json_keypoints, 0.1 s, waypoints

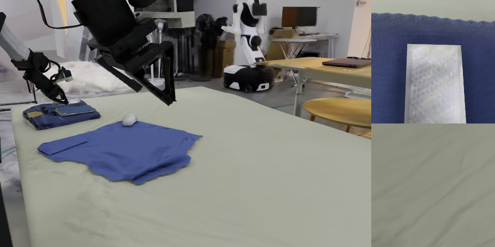R 276 -392 316, 50 1 -87, 3 -100 0, 92. L 313 659 73, 64 13 -75, 16 -99 -3, 36. Camera 103 -792 402, 48 83 -30, 87 -50 0
{"right": {"points": [216.1, -393.6, 420.4, 274.4, -336.4, 316.2, 277.6, -448.1, 316.6]}, "left": {"points": [235.8, 643.6, 163.3, 317.5, 631.2, 71.9, 308.8, 686.5, 73.7]}}

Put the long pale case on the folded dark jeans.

{"right": {"points": [216.1, -393.5, 420.5, 274.5, -336.3, 316.4, 277.7, -448.0, 316.8]}, "left": {"points": [230.9, 640.1, 152.9, 314.4, 614.7, 63.3, 304.5, 684.7, 62.2]}}
